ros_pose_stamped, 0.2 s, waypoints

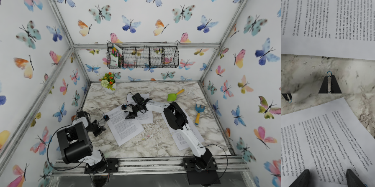R 358 177 16, -11 76 -64, 99 16 2, 60. L 234 333 30, 27 -41 -87, -81 -58 2, 6. Camera -122 73 873, 63 -2 -77, -2 -100 0
right_pose: {position: {x: 0.3579, y: 0.1773, z: 0.0162}, orientation: {x: -0.581, y: -0.693, z: -0.284, w: 0.318}}
right_gripper: {position: 0.0603}
left_pose: {position: {x: 0.2338, y: 0.3334, z: 0.0304}, orientation: {x: 0.863, y: -0.439, z: 0.218, w: 0.125}}
left_gripper: {position: 0.0062}

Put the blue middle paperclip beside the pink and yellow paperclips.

right_pose: {position: {x: 0.3575, y: 0.1716, z: 0.0036}, orientation: {x: -0.591, y: -0.697, z: -0.271, w: 0.303}}
right_gripper: {position: 0.0595}
left_pose: {position: {x: 0.2363, y: 0.3333, z: 0.0399}, orientation: {x: 0.863, y: -0.436, z: 0.222, w: 0.125}}
left_gripper: {position: 0.0000}
